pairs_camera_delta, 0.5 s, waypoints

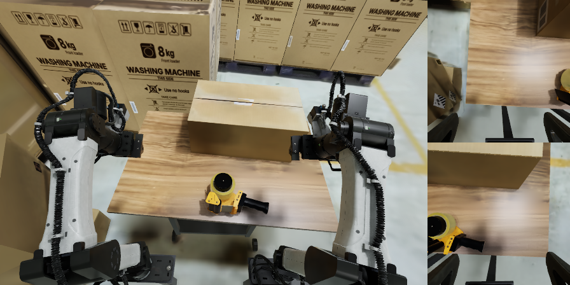R 284 27 606, 1 16 99, 100 2 -1, 94. L -270 19 610, -1 21 98, 100 4 0, 94. Camera 806, 2 -62 -78

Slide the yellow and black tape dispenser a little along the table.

R: position x=-24 y=+41 z=+30 rotation rx=-3.0 ry=-9.8 rz=-15.5 grip=-1
